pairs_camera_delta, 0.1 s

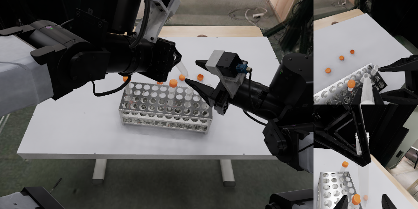R 83 -67 471, -81 -43 41, 51 -85 12, 45. L 34 -96 446, 63 -13 76, 74 40 -55, 15. Camera 549, 0 -59 -81

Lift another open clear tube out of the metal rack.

R: position x=+0 y=+0 z=+0 rotation rx=+0.1 ry=+0.0 rz=+0.0 grip=+1 | L: position x=+0 y=-2 z=-2 rotation rx=+0.2 ry=+0.5 rz=-0.1 grip=-15
